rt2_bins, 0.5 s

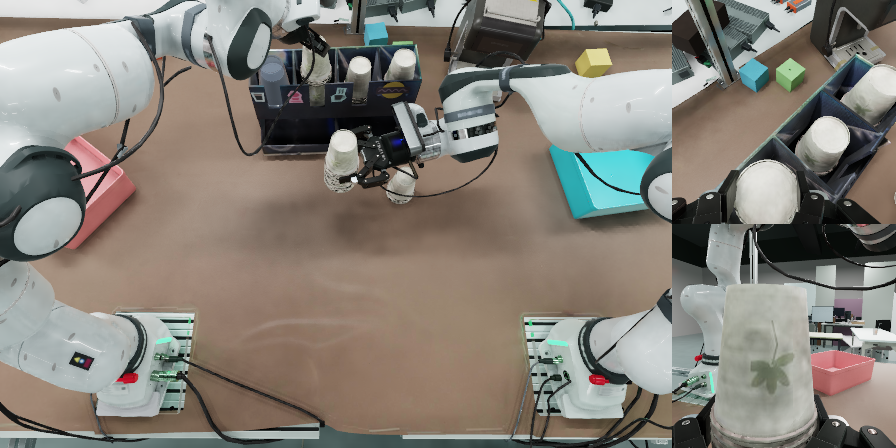R 374 64 240, -29 96 0, 96 29 -1, 74. L 636 111 312, 40 -37 -84, -68 -73 0, 51. Camera -34 79 1033, 32 -2 -95, 0 -100 2

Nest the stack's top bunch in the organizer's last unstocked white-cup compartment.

0 128 128 128 128 128 128 156 127 128 91 128 128 128 225
